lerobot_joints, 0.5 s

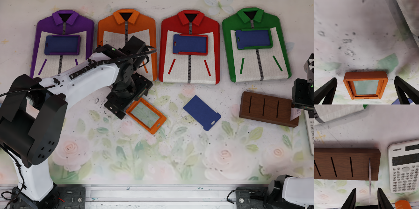R joints -17 89 62 -64 0 -6, 247 -379 94, 0 0 -100, -19 -98 0, 33. L joints -34 115 75 -52 12 -84, 274 79 20, -13 -16 -98, 77 -64 0, 89. Camera 1 -2 872, 30 1 -95, 0 -100 -1
{"right_j1.pos": -17.0, "right_j2.pos": 88.7, "right_j3.pos": 62.1, "right_j4.pos": -63.9, "right_j5.pos": -0.2, "right_j6.pos": -5.6, "right_grip.pos": 36, "left_j1.pos": -33.9, "left_j2.pos": 114.8, "left_j3.pos": 75.3, "left_j4.pos": -51.8, "left_j5.pos": 12.2, "left_j6.pos": -83.6, "left_grip.pos": 97}

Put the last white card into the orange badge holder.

{"right_j1.pos": -17.0, "right_j2.pos": 88.8, "right_j3.pos": 62.0, "right_j4.pos": -63.9, "right_j5.pos": -0.2, "right_j6.pos": -5.6, "right_grip.pos": 35, "left_j1.pos": -33.9, "left_j2.pos": 114.8, "left_j3.pos": 75.3, "left_j4.pos": -51.6, "left_j5.pos": 12.2, "left_j6.pos": -83.5, "left_grip.pos": 61}
